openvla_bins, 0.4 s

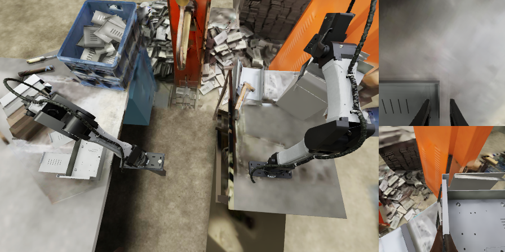R 526 -311 678, 58 -38 72, 75 59 -29, 2. L -585 -20 880, -8 21 97, 86 -48 18, 26. Camera 854, 0 -35 -94

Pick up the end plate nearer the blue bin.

128 133 141 128 128 127 0 129 130 133 128 127 128 71
